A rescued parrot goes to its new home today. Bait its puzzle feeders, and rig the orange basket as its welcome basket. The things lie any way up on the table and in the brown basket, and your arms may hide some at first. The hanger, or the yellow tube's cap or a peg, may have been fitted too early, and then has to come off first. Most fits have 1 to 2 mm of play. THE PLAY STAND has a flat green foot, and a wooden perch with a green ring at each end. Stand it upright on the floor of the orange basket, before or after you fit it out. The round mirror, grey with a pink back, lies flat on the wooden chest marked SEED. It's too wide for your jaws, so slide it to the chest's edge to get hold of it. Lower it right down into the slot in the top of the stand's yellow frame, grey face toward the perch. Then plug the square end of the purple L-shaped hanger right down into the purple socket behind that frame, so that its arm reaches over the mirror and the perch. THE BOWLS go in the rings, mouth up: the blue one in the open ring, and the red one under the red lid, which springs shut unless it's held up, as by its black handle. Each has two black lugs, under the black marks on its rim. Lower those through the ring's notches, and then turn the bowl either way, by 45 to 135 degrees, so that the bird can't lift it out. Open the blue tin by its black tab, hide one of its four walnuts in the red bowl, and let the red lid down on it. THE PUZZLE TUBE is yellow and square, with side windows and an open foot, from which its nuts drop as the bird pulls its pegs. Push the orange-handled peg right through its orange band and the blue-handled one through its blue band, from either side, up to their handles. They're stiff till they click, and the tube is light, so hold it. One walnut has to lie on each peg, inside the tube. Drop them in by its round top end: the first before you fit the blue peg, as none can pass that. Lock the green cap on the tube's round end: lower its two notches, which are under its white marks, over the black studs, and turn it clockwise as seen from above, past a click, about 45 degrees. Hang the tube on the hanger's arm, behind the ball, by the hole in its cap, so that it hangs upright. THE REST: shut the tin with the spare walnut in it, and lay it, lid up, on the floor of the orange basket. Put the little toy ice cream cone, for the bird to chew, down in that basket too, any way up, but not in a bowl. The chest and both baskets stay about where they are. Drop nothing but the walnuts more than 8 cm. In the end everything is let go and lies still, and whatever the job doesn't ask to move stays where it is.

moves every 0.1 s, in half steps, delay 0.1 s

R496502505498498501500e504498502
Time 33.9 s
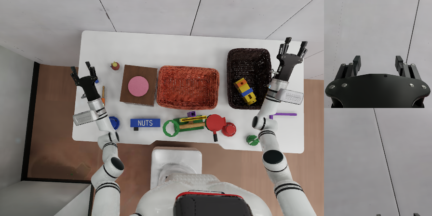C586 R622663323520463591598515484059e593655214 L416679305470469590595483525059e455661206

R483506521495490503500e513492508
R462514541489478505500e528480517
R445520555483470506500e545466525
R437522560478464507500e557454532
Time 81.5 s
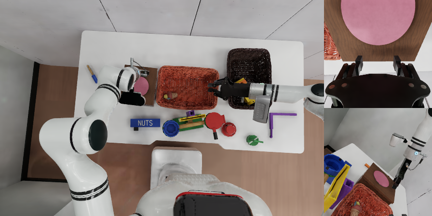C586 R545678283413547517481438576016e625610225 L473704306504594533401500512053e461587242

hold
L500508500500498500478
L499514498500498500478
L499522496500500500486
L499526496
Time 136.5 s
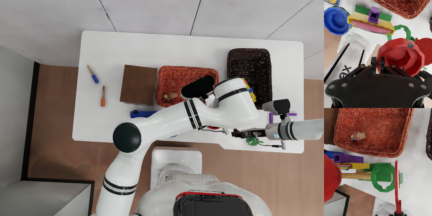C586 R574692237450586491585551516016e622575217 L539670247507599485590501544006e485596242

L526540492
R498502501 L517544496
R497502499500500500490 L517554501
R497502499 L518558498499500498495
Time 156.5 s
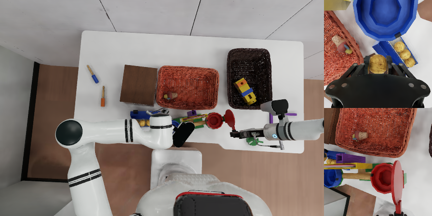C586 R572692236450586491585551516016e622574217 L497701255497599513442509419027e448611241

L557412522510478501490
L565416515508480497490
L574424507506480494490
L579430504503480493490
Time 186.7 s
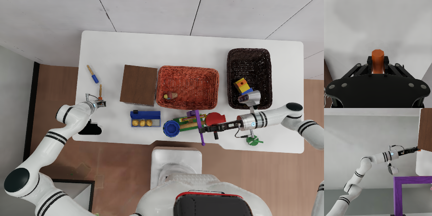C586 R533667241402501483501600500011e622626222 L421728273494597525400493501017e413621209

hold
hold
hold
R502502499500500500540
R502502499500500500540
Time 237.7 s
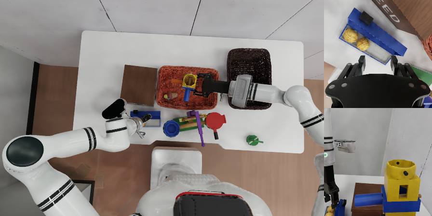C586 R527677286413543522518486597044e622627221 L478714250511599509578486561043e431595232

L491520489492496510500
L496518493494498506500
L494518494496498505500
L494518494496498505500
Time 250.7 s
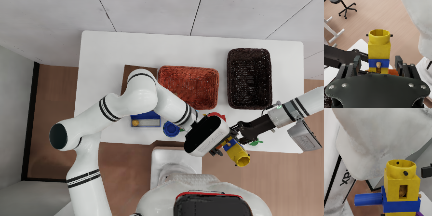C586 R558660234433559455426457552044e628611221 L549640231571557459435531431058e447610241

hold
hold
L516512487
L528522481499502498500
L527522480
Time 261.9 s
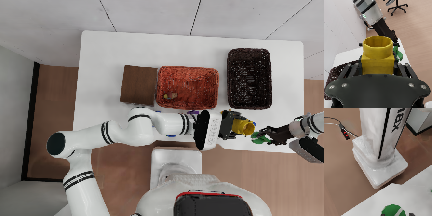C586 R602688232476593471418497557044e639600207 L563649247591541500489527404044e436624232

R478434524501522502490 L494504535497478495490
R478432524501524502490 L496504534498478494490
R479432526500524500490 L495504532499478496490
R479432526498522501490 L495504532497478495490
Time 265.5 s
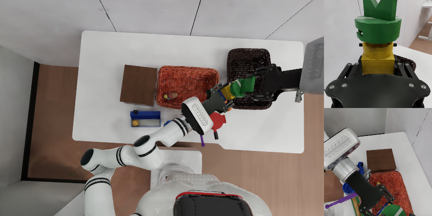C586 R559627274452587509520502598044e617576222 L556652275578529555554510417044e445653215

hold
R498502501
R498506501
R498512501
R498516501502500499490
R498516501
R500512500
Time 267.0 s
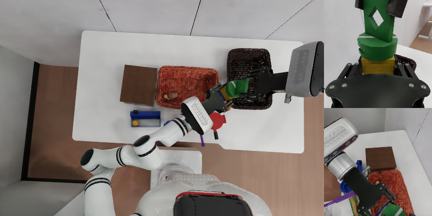C586 R558633275452587509520501598044e619578222 L555653275578530555555510417044e445653215

hold
R500500500498506501490
R500500500497512499490
R500500500497518499490
R502500499497522499490
R502500499498524501490
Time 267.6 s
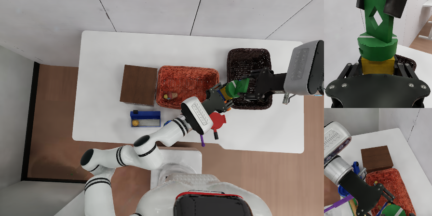C586 R558633275453588512528502596044e620578221 L555653275578530555555510417044e445653215

R500500500498524501490
R501500502496524501490
R501500502496524501490
R500500500497524499490
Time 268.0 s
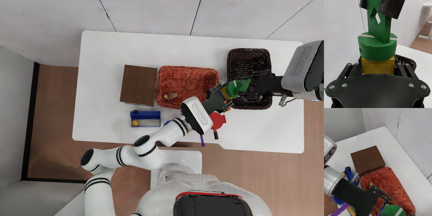C586 R558633275455588518547506588044e623575217 L555652275578530555555510417044e445653215

R502500499497524499490
R500500500497522499490
R500500500497522499490
R500500500497524499490
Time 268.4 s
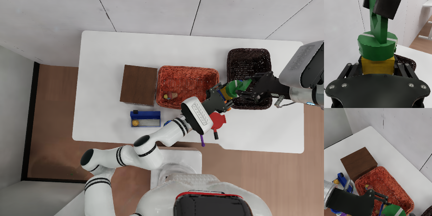C586 R559633275459588523562508578044e623573215 L556652275578530555555510417044e445653215

R500500500498524501490
R500500500497524499490
R500500500497524499490
R499500498497522499490
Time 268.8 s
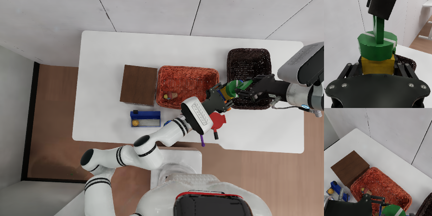C586 R559633275464589528576510565044e623570213 L556652275578530555555510417044e445653215

R499500498497522499490
R499500498500512500490
hold
hold
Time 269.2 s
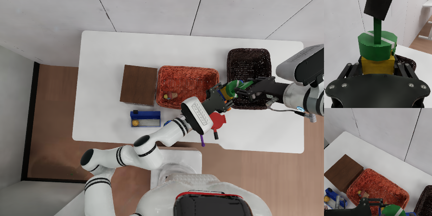C586 R559633275467589531583511555044e622568212 L556652275578530555555510417044e445653215

hold
hold
R500500500498500501514
R500500500498500501513
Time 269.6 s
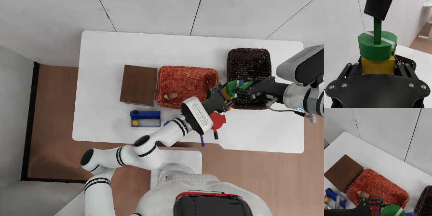C586 R559633275467589532583511555044e622568212 L556652275578530555555510417044e445653215

R500502500499500498511
L490518507496498505490
L492516505
L494510506
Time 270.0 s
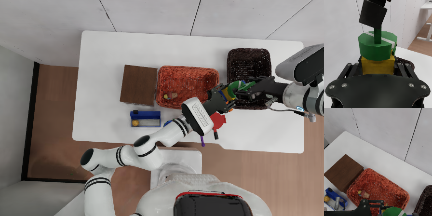C586 R559633275467589531583511555055e622568212 L556651274579529554554510416044e445653216

L497506502
R504490495 L498504501
R507480493
R515464486
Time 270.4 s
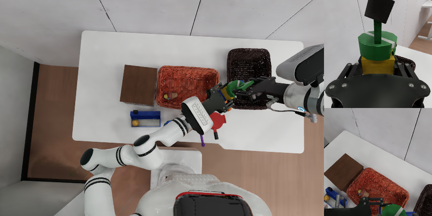C586 R559633274468590531583511555055e622568212 L556652275579530554554510416044e445653216

R520454482501498502500
R527472475505492504500 L495496492504504495490
R532496469508488505500 L492492484505508490490
R534532464506486506500 L480486477506514484490
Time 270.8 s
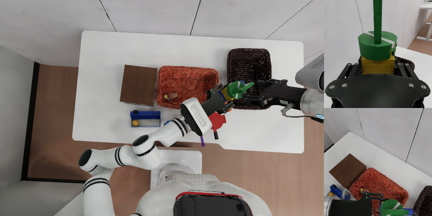C586 R563627270465588531579511560055e625567206 L556651273581527553552510415044e443652214

R528550465507484510500 L473480470509518480490
R524548470504488509500 L470484479506512484490
R517550472501490509500 L464480478505512490490
R506556470502486511500 L460470469506518491490
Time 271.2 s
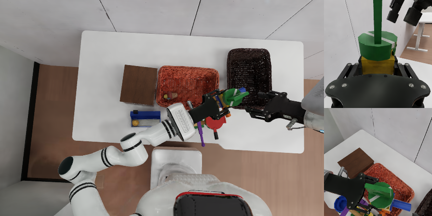C586 R567635263456585529570512570055e633569195 L552647267589514544543509410044e430645211

R507558467500488512500 L459466470506518491490
R504556469500492512500 L453466471508518497490
R499558469500490512500 L448464467507520500490
R498560468502490513500 L446460468509520503490
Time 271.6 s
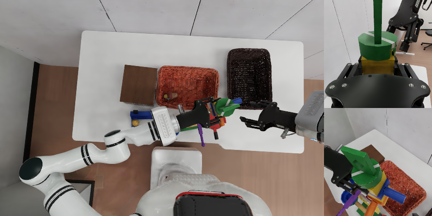C586 R567647256447581525561516578055e637572189 L544641259594508532531509405044e417622214

R493560471503490515500 L443470468509520506490e480380491
R492564469503490515500 L439480466507520510490e488396482
R489560472503492515500 L440490467508520512490
R489558479506494517500 L441502469505520511490
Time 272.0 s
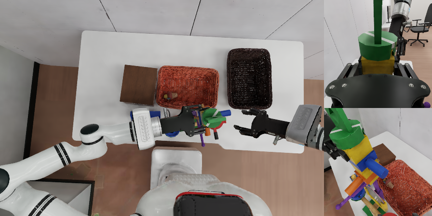C586 R565659250438575523552518584055e641579187 L533636251598512518516512402044e413599214

R488554486509492518500 L440518470502520513490
R490552485508494519500 L444524472500518512490
R492544495511496517500 L450532475501516509490
R496540501514498517500 L455544475497514507490
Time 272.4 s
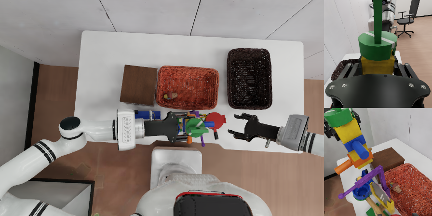C586 R563669247428565523544516588055e646592185 L521640245598519504502513401044e414590212

R496536505515500516500 L456550476495514508490
R497522499507502510500 L461554477493514504490
R497506499 L465560480494512502490
L470560479494510502490
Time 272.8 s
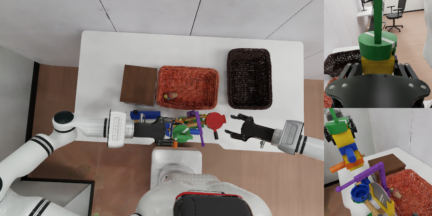C586 R563675247423557527542513590055e648603181 L512651240597524494491511401044e414593213

L479564478493510500490
L486566478494510499490e505566516
L492554481494508499490
L522542483496506498490
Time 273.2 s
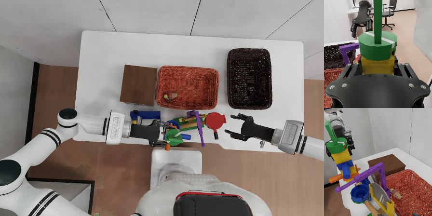C586 R563675247423557528542513590055e648603181 L508662237596525487484508402044e415602216

L548536483
L545526485496502498490
L547520481
L558524479501500497490
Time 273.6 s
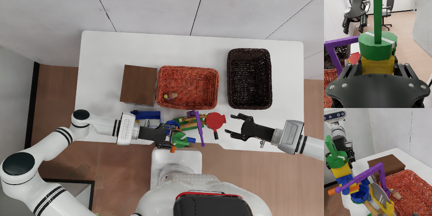C586 R563675247423557528542513590055e648604181 L515670233596524484482506402044e417610219

L551516479
L539524472499500496490
L533534466501498494490
L525524472
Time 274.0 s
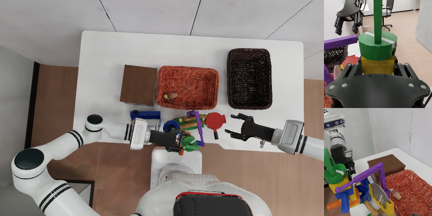C586 R563675247423557528542513590055e648604181 L523674230596523484481508402044e419615220

L522522479
L522524483
L523526480
L516516487e503526491
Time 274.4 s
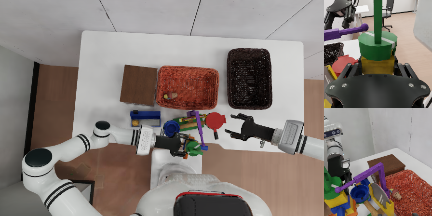C586 R563675247423557528542513590055e648604181 L527680225596522484482508402044e420621219

L515512490496500501490e503520493
L516510495
L517508496
L516506499498500501490
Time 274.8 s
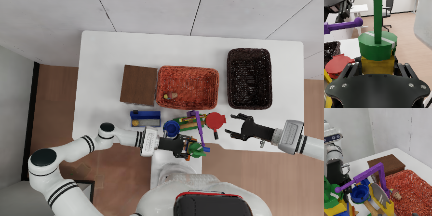C586 R563675247423557528542513590055e648604181 L530683223596522484482507402044e421625218

L515506497
L516506495499502503490
L516504495
L512500497
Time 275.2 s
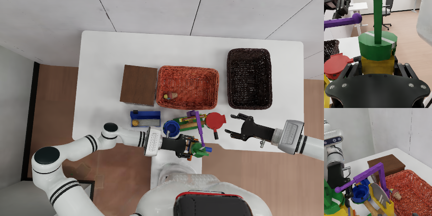C586 R563675247423557528542513590055e648604181 L533685223596524483481506402044e422626219

L505498497
L503498498
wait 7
L501500504
L503500508
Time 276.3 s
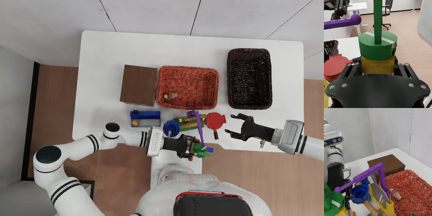C586 R563675247423557528542513590055e648604181 L534685222596524483481506402044e423626220

L503500515
L503500519499500498490
L504500521
L505500518
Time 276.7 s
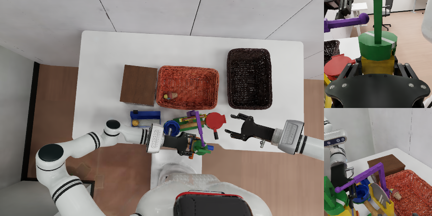C586 R563675247423557528542513590055e648604181 L535685225596523483481505402044e424627222

L505498518
L503498519
L501498516500492500490
L500500514500484500490
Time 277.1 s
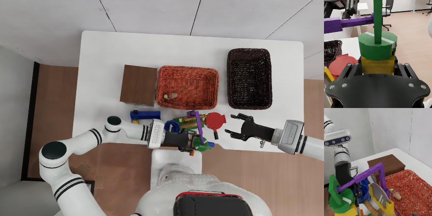C586 R563675247423557528542513590055e648604181 L535685228596523483481505402044e426627223

L494502513500478500490
L491502515498476501490
L492502513498476501490
L493504514498476501490
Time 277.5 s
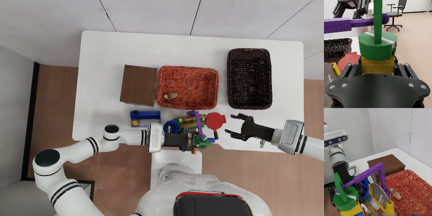C586 R563675247423557528542513590055e648604181 L536685231597523497496505400044e421629216

L492506510498482501490
L493510507500488500490
L496512505
L499512503
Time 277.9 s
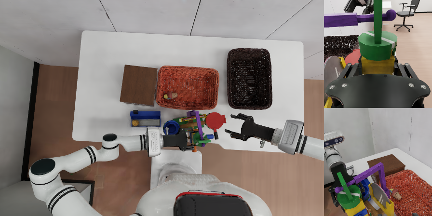C586 R563675247423557528542513590055e648604181 L535686233597523507506505400044e418631210

L498508501
hold
hold
hold
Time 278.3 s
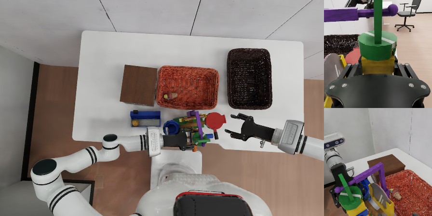C586 R563675247423557528542513590055e648604181 L535687233597523508507505400044e418632210

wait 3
L500500500500500500516
L500500500500500500516
L500500500500500500514
hold
